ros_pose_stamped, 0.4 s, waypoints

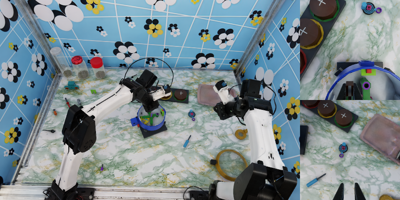R 341 -325 193, 51 24 -82, 42 -91 0, 15. L 396 -54 116, 19 -45 -87, -92 -40 0, 10. Camera -93 -31 884, 56 1 -83, 2 -100 1
right_pose: {position: {x: 0.3414, y: -0.3249, z: 0.1932}, orientation: {x: -0.932, y: -0.206, z: -0.289, w: 0.065}}
right_gripper: {position: 0.0153}
left_pose: {position: {x: 0.3960, y: -0.0543, z: 0.1158}, orientation: {x: 0.809, y: -0.531, z: 0.210, w: 0.141}}
left_gripper: {position: 0.0099}

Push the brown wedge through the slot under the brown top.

right_pose: {position: {x: 0.3413, y: -0.3249, z: 0.1932}, orientation: {x: -0.933, y: -0.206, z: -0.289, w: 0.064}}
right_gripper: {position: 0.0144}
left_pose: {position: {x: 0.3982, y: -0.0553, z: 0.1077}, orientation: {x: 0.808, y: -0.531, z: 0.214, w: 0.139}}
left_gripper: {position: 0.0000}
